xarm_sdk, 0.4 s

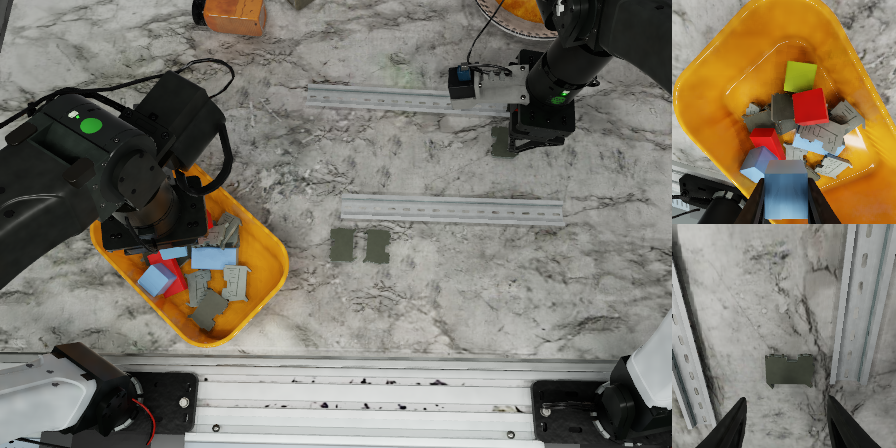R 352 -198 54, -2 16 -99, 100 -8 -3, 55. L 189 224 109, 6 16 -99, 21 -97 -14, 28. Camera 7 -6 712, 30 6 -95, 2 -100 -5
right.set_servo_cartesian([351.6, -198.5, 53.8, -178.3, -9.4, 85.1])
right.set_gripper_position(511)
left.set_servo_cartesian([188.5, 224.1, 109.0, -171.7, -5.3, 11.6])
left.set_gripper_position(261)

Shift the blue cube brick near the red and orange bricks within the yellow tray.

right.set_servo_cartesian([354.0, -199.4, 79.0, -179.8, -10.0, 85.5])
right.set_gripper_position(508)
left.set_servo_cartesian([227.5, 268.2, 92.1, -174.5, -19.5, 29.3])
left.set_gripper_position(164)
